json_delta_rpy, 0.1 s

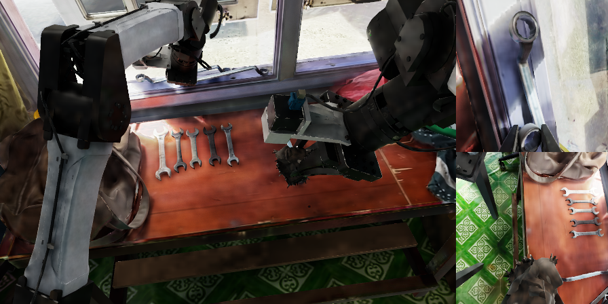R 220 -79 221, 5 63 -78, 95 20 22, 23. L 564 205 104, 46 41 -79, 85 8 53, 22. Camera -63 -49 558, 65 15 -75, 16 -99 -6

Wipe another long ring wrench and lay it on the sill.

{"right": {"grip": 0.00}, "left": {"position": {"x": 2.8, "y": -1.5, "z": 0.0}, "rotation": {"roll": 0.0, "pitch": -0.6, "yaw": 0.0}, "grip": 0.00}}
